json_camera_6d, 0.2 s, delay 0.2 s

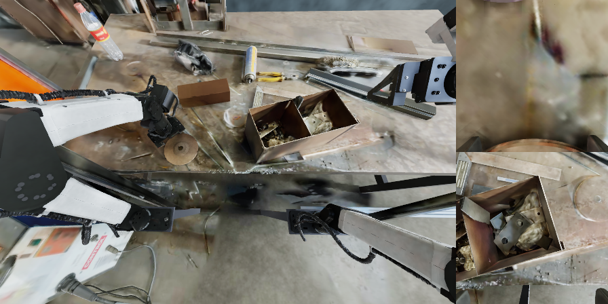R 362 -125 303, 2 -16 99, 100 0 -2, 94. L -244 -64 608, -9 24 97, 75 -62 23, 79. Camera 554, -2 -36 -93
{"right": {"position": [0.362, -0.125, 0.303], "rotation": [0.001, -0.986, -0.164, 1.000, 0.003, -0.018], "gripper": 0.094}, "left": {"position": [-0.244, -0.064, 0.608], "rotation": [-0.657, -0.744, 0.120, 0.748, -0.624, 0.226], "gripper": 0.079}}

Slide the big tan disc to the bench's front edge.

{"right": {"position": [0.362, -0.125, 0.303], "rotation": [0.001, -0.986, -0.164, 1.000, 0.004, -0.017], "gripper": 0.094}, "left": {"position": [-0.199, -0.017, 0.593], "rotation": [-0.671, -0.716, 0.191, 0.739, -0.628, 0.242], "gripper": 0.078}}
